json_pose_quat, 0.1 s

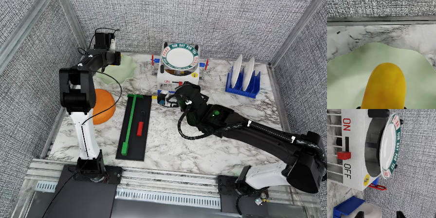R 304 -35 274, 92 13 -37, 37 6 93, 31. L 576 336 124, 69 -2 -73, -1 -100 1, 35. Camera -161 22 871, 51 3 -86, 9 -100 1
{"right": {"position": [0.304, -0.035, 0.274], "rotation": [0.368, 0.540, 0.627, 0.424], "gripper": 0.031}, "left": {"position": [0.576, 0.336, 0.124], "rotation": [0.007, 0.929, -0.004, 0.369], "gripper": 0.035}}

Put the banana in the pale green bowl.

{"right": {"position": [0.327, -0.031, 0.265], "rotation": [0.368, 0.540, 0.626, 0.425], "gripper": 0.037}, "left": {"position": [0.576, 0.335, 0.106], "rotation": [0.007, 0.930, -0.004, 0.368], "gripper": 0.000}}
